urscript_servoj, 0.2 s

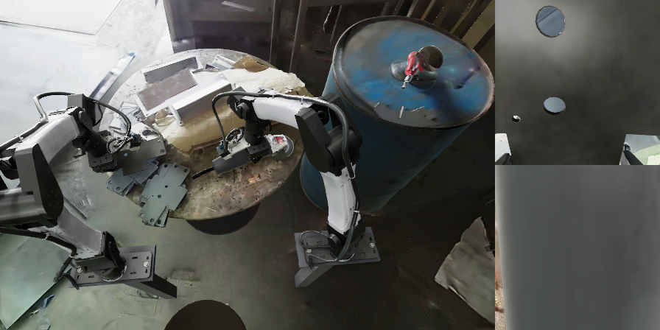R joints 33 118 84 -56 -3 -77, 318 -92 39, -1 7 -100, 94 34 1, 51. L joints 6 93 61 -48 1 82, 314 341 75, 17 0 -99, -96 -24 -16, 65. Camera -178 -44 848, 49 -3 -87, -8 -100 -1
servoj([0.5740, 2.0542, 1.4722, -0.9696, -0.0604, -1.3379]) # right
rq_move(113) # right
servoj([0.1029, 1.6300, 1.0642, -0.8455, 0.0250, 1.4336]) # left
rq_move(75) # left

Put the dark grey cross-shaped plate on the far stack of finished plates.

servoj([0.5795, 2.0849, 1.4592, -0.9645, -0.0572, -1.3338]) # right
rq_move(225) # right
servoj([0.1079, 1.7288, 1.0765, -0.8450, 0.0080, 1.4320]) # left
rq_move(189) # left
